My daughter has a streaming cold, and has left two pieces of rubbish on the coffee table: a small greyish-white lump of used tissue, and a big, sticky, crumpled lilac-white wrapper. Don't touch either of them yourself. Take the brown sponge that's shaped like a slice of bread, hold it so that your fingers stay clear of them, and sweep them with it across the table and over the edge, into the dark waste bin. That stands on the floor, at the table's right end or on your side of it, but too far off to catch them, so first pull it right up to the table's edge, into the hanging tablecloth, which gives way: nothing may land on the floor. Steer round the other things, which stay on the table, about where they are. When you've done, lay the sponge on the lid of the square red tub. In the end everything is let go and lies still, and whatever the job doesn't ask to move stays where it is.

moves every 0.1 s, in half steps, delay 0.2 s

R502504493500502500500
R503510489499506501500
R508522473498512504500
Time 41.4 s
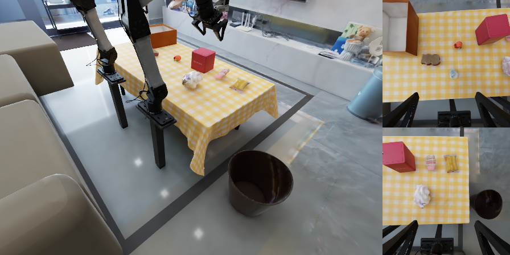C543 R529562457536588530567498426095 L435564558536588532567500425095

R513528461500518503500
R518536446500524503494
R518538440500528503494
R520540439500530503494
R521542437500530503500
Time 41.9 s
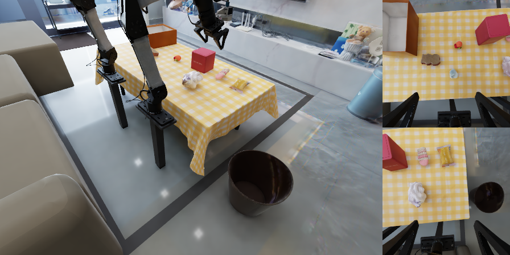C543 R531570449534591523558499418090 L435564558536588532567500425095

R521544437500530503500
R523542436501530501500
R523542439501530501500
R523542439501530501500
R524544440501530501494
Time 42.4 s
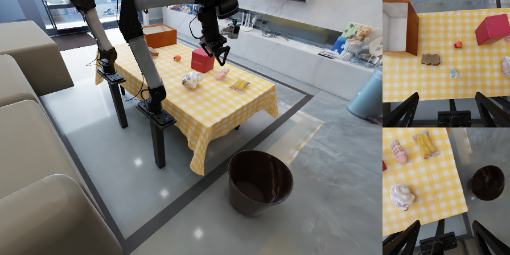C543 R534581435532594515539501408087 L435564558536588532567500425095

R524544437503530503494
R525548439503530503494
R525550439501530504500
R525556442503528506500
R527556440503530506500
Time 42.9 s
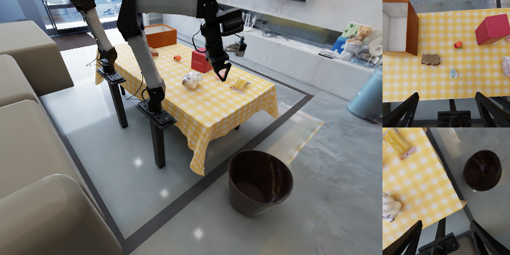C543 R538591422531595508519502402079 L435564558536588532567500425095

R527556438503530506500
R527554438503530506500
R526554436504530507494
R524556437504530507494
R523558439504530507494
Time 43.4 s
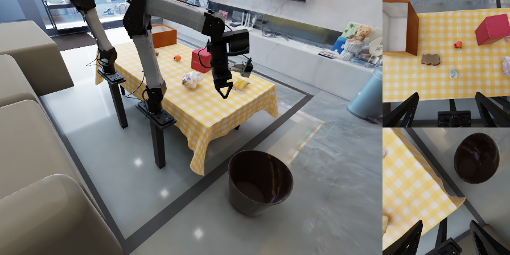C543 R542602410526596504499504400077 L435564558536588532567500425095

R521560440505530506500
R523558439505532506500
R521558437505532506500
R523560439505532506500
R523558439505532506500
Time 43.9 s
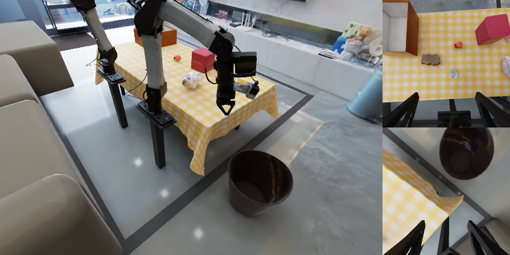C543 R546614397521598501479506403071 L435564558536588532567500425095

R523558439504532504500
R526554436504532504500
R529550433504532502500
R532548431504532502500
R530548432504532502500
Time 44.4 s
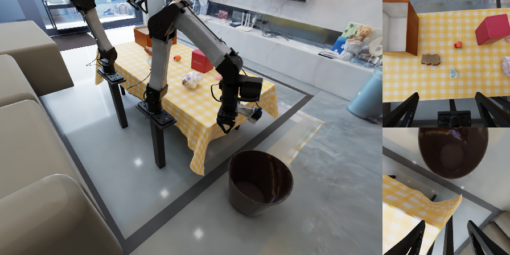C543 R548628385515599502459508409071 L435564558536588532567500425095

R530552435506532503500
R528552436506532503500
R527554438507532502500
R523556439508534503500
R524558440508534503500
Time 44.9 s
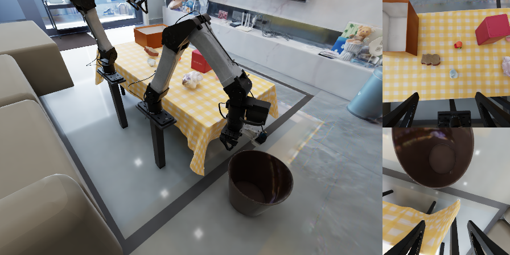C543 R553640372512599502442509419071 L435564558536588532567500425095

R523560442508534503500
R522562444510532502500
R519564447511532503500
R518566448511532503500
R510544466508524503500
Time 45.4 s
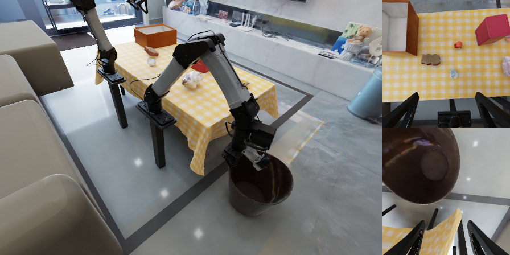C543 R557652361510599504426510433071 L435564558536588532567500425095

R507542475507520502500
R507538478507516502500
R510544475507516502500
R502538482507512502500
R498532489507510502500
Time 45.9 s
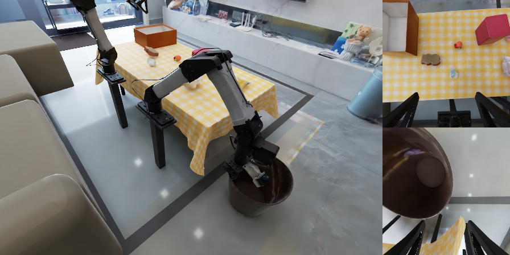C543 R560661354510599505419512443071 L435564558536588532567500425095

R500526492506508503500
R503526489504506502500
R502528490504506502500
R496528493506504503500
R496522493504504502500
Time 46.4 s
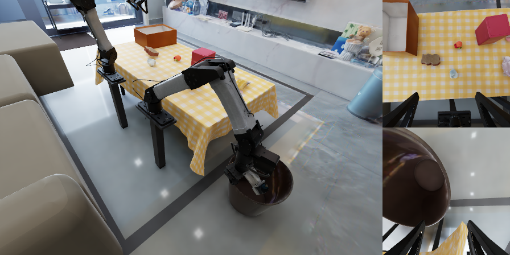C543 R561666352510599506416512446071 L435564558536588532567500425095

R497520494
R497520494
R497522497
R496520498506502503500
R494514500506502503500
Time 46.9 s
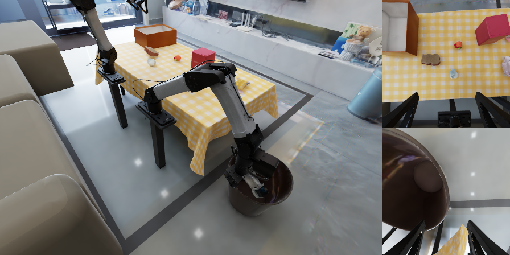C543 R561668350511599506416512447071 L435564558536588532567500425095

R496510498
R494508500
R493508501
R493508501
R493506504
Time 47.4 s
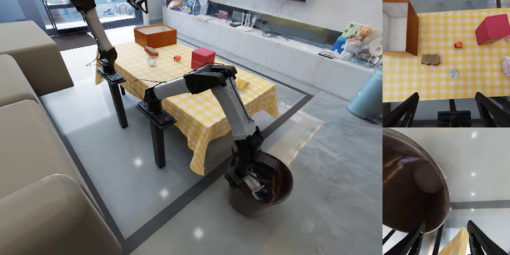C543 R562669350511599506416513448071 L435564558536588532567500425095

R496504504
R496500504
hold
hold
hold
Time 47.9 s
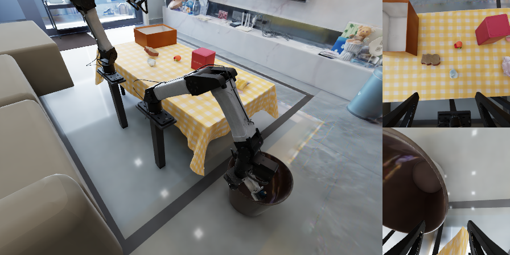C543 R561670350510599508415513448071 L435564558536588532567500425095

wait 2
R503504500
R503510500
R504526502
R507538502
R511554503
R515558502
R518544499
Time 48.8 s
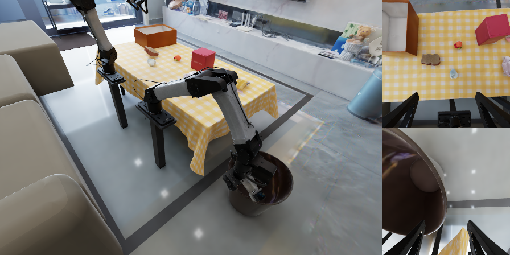C543 R560675351508599510415512449071 L435564558536588532567500425095

R519536497495500494500
R523528495495500494500
R523526495495500494500
R520526498496498496500
R515518502
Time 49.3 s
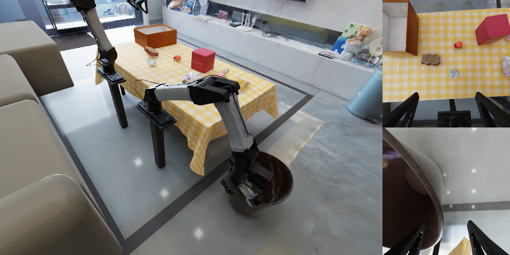C543 R560683350509599509414512450071 L435564558536588532567500425095

R514516503
R515516502
R517518504
R514518503
R514514503
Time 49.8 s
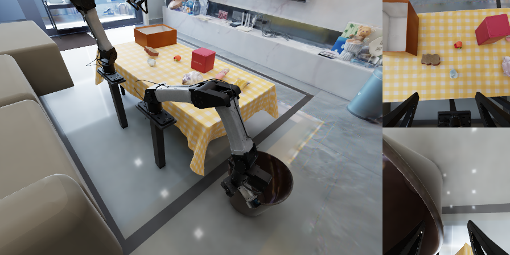C543 R561687350509599509414512450071 L435564558536588532567500425095

R514512503
R515508502496498496460
R514506503497498497460
R513504502497498497460
R511504503497498497469
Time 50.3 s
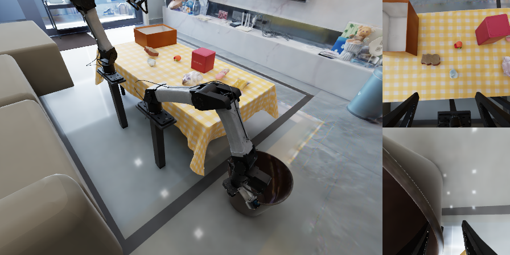C543 R561688351509599509414512450032 L435564558536588532567500425095

R511504503497498497478
R504504502
R503504503497498500495
R501504504499498501495
R500504503
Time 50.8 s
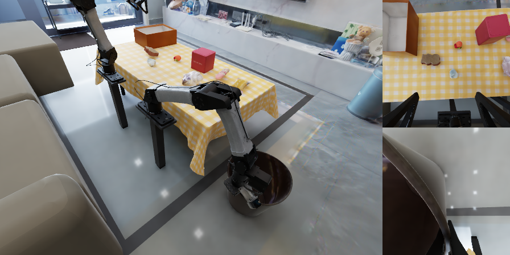C543 R562688351511599509415514450007 L435564558536588532567500425095

R500504503
R500504503
R500504503
R500504503
R500504503
R500504503
R500504503
R500500503
R500496503
R500488503
R500478503
R498472507
R497464508
R486464518
R479462527
R467462541
R465462548
R461462552497496497495
R462464553496496496495
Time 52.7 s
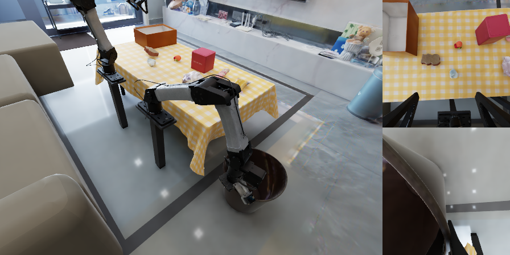C543 R555688357508599509414511451007 L435564558536588532567500425095

R462466553497496494495
R464466552496496493495
R467468549498498491495
R467468549498498491495
R472470547498498491495
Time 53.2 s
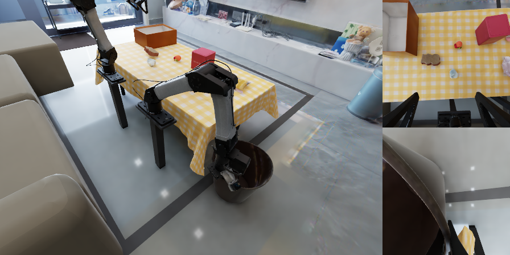C543 R543687370506599509414510450007 L435564558536588532567500425095

R480470540496498490495
R493470528498498489495
R499472520498498489495
R504474516498498489495
R506474513498498489495
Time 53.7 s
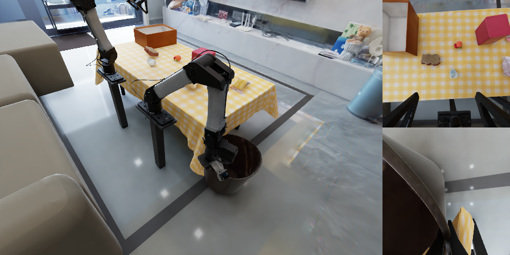C543 R534686379505600508414509450007 L435564558536588532567500425095

R509480510499498490495
R511486506499498490495
R514486503500498492495
R514490503500498492495
R514496503500498492495
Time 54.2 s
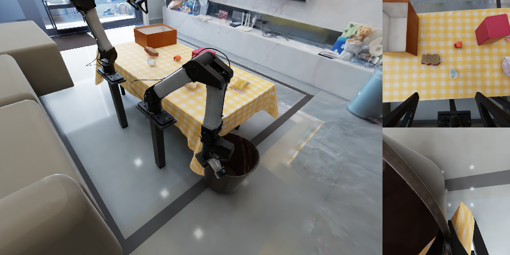C543 R532687381507600507414509450007 L435564558536588532567500425095

R513498505502498493495
R513502505502498493495
R511504503502498493495
R511502503502498493495
R511500503500498494495
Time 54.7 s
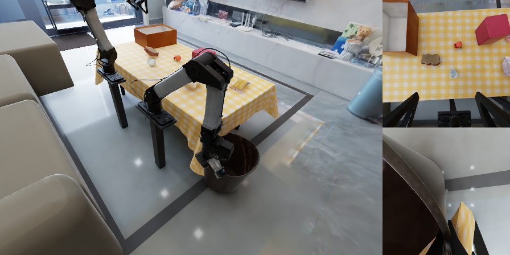C543 R533687381507599507414510450007 L435564558536588532567500425095

R510500502
R510500502
R510500502
R510500502
R510498502
R508498500
R508498500
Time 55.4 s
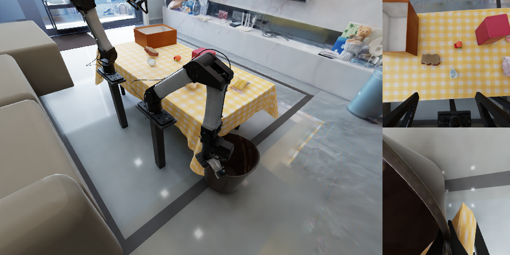C543 R533687382508599507414511450007 L435564558536588532567500425095

R506498500
R506498500
R504498499
R504498499
R504496499
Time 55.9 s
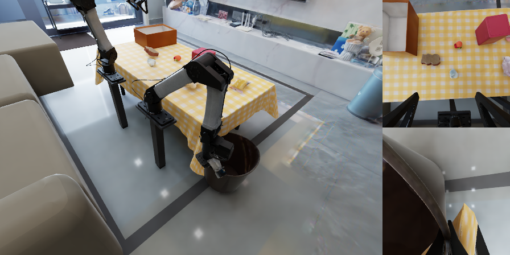C543 R533687382509599507415511449007 L435564558536588532567500425095

R504496499501500499514
R504498499501500499511
R501498499501500499508
R494498500
R494498500
R494498500
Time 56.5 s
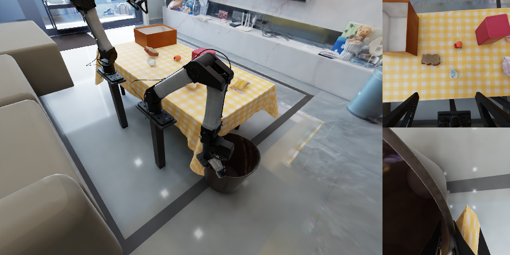C543 R535687382511599507415513449017 L435564558536588532567500425095

R493498501501500504515
R494498500500500503515
R496498498500500503509
R494498497
R494498497
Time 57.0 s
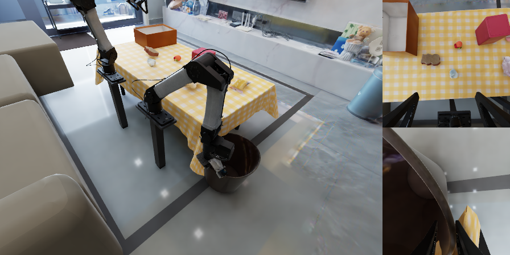C543 R535687382512599508415514449031 L435564558536588532567500425095

R496498498
R499500499499500501516 L501504501500496500500
R499500499499500501516 L503510503500492500500
R499498499499500501519 L507522510501480499500
R500496497500502500511 L509528516504470496500
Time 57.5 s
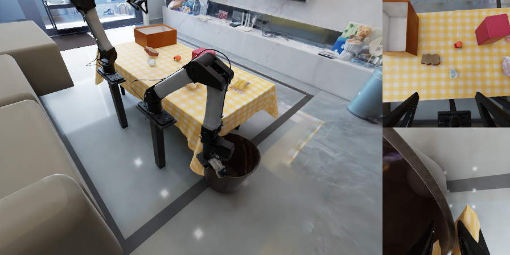C543 R535687382510599508415513449047 L435565558535588532567500426095

R499486496499502499506 L513534523509458495500
R499474496 L514534530512448492500
R497452494 L515534538513442491500
R492436494 L515534543513438491500
R486424494500500503507 L514534545516436491500
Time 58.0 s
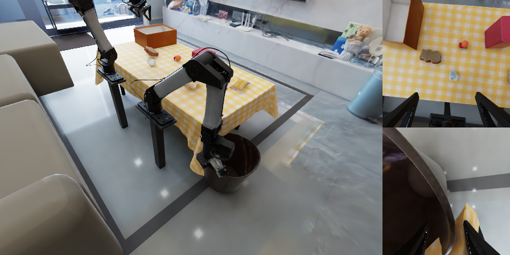C543 R535684382511599508415514448057 L438576559526589537581501441095

R479420495501500504507 L514536545516434491500
R476422492503500506511 L514544545514434495500
R471426489504502507508 L513546547514434495500
R470430482505504512512 L511548547514434495500
R474430475506508513509 L508546544514434495500
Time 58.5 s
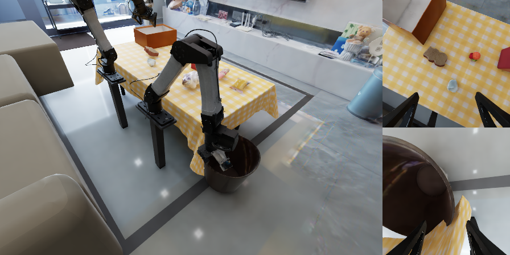C543 R535668378514599506416515449071 L441586564513587548596502471095

R483428464506510513513 L505546541516434496500
R484426458505512514508 L505548538514434498500
R479428459506514516512 L501550537514434501500
R475430461506516516508 L500550535514436501500
R475430461508516517505 L500544535517436501500
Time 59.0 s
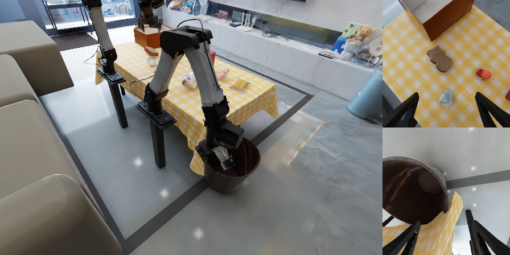C543 R535653370510599507412512455090 L444597570494585553600503507095

R475430458508518517500 L504536537518436499500
R477428456508518517500 L502534538518438499500
R476432459508520517500 L497538535515438502500
R475456479509514516500 L489522521513454505500
R474466483509514516500 L484522518510462508500
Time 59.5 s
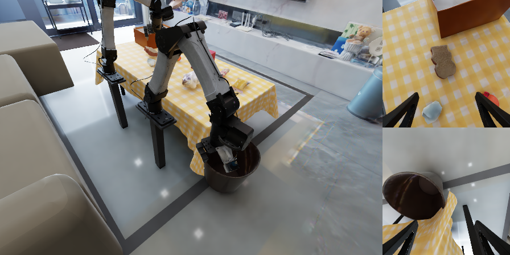C543 R534639358505600508407508464094 L447609577475582551591501542095

R472474487512514516500 L481518518510468508500
R477474481511514515500 L483522520508472509500
R482486484509512513500 L484518515507480510500
R482494492509510513500 L480516513504484510500
R482500495509508513500 L478510515504486510500
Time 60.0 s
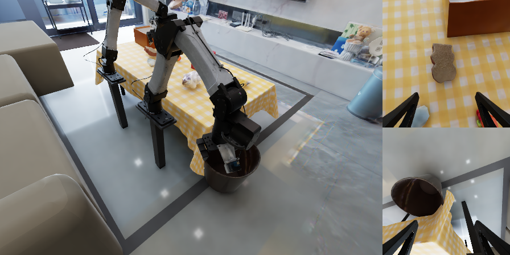C543 R533629353502600509405505470094 L448616579466581549582499558095

R485498492508508512500 L479512516504488510500
R486498488507510510500 L482512516504490510500
R488498490507510510500 L484512515504492510500
R488504492507508510500 L485506513504494510500
R488504492507508510500 L485506513504496510500
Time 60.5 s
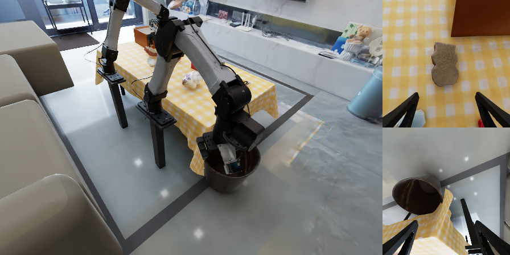C543 R532626351500599512404503473094 L447619581463580547578500562095

R488504492505508509500 L485508516502496509500
R489504491505508509500 L484506515502496509500
R490508495504506507500 L484506512502498509500
R492512497504504507500 L485502508502498511500
R492516500504504507500 L486502505502500511500
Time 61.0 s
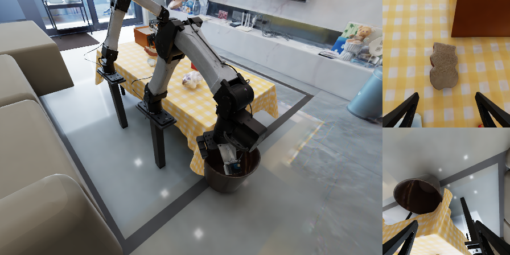C543 R531624349499599512403502475094 L446620582463580547577499564095

R492516500504504507500 L484502504501498513500
R493516498504504507500 L484502504499498511500
R493514498504504504500 L486502502499500511500
R496506498 L487496501501500507500
L493492501
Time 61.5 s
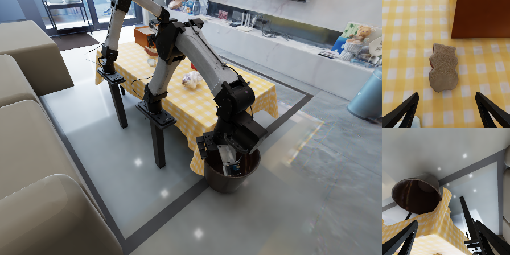C543 R530626350496599514403499476094 L446622583460579547577501564095

L496494501
L497496500
hold
hold
hold
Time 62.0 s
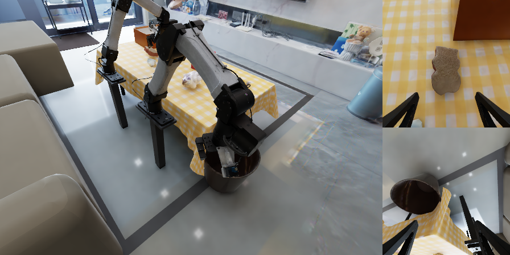C543 R530626349496599515403499477094 L444621583458578548577502564095

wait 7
L500502503
L497508506
L490522512
L484534518
L476550524
L479552527
L486548526
L490548522
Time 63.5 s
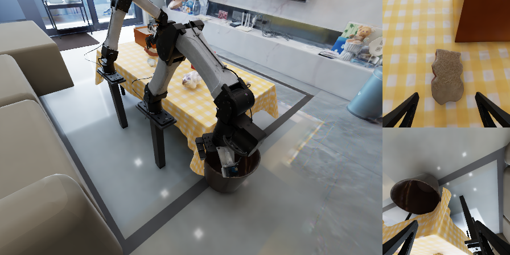C543 R530626349496599515403499477094 L440625586458578547576501565095

L495548518
L491550514
L491550511494504503500
L493542507494502503500
L496540504
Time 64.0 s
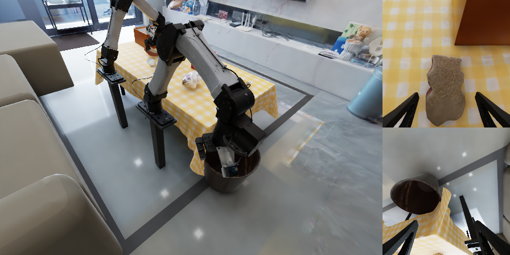C543 R530626349496599515403499477094 L438630590459577549577499564095

L496540504
L494542503494502503500
L493542501494502503500
L493540498494502503500
L494538497494502503500
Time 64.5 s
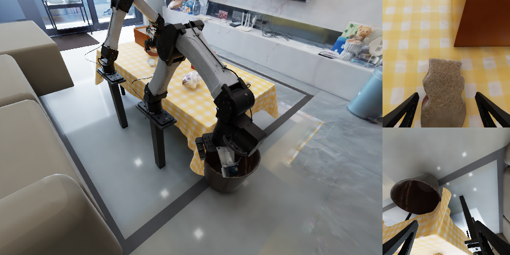C543 R530626349496599515403499477094 L437632592460577549577499564095

L497534497494500503489
L496532496494500503489
L496530496494500503493
L497528494
L497528494
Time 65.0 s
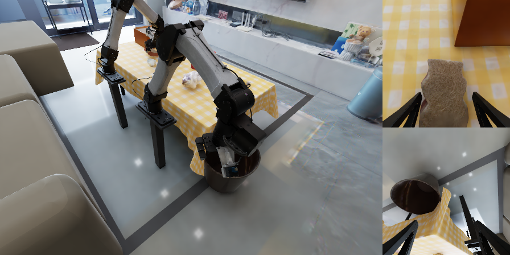C543 R530626349496599515403499477095 L437633593460577549577500564085

L497526494
L499518496496500501463
L500508497497500500463
L501502499499500499480
L501500499499500499486
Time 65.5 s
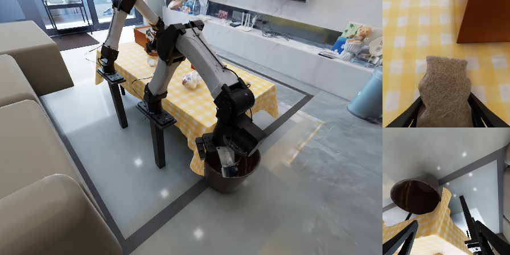C543 R530626349496599515403499477095 L436636592459577548577502564063

L501500499499500499486
L501500499499500499486
hold
hold
hold
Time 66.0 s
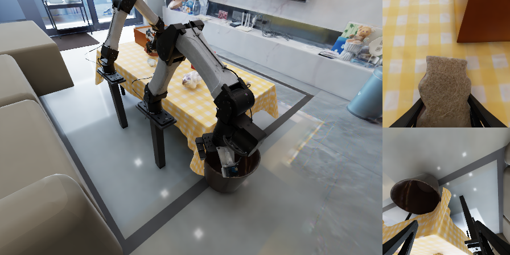C543 R530626349496599515403499477095 L436637592459578547577502564063

hold
L503488497
L503478494500502500490
L509460489500510500490
L514444482500518500490
L518430475501530499490
L524422470504540499490
L530430470504548499490
L537442475506552497490
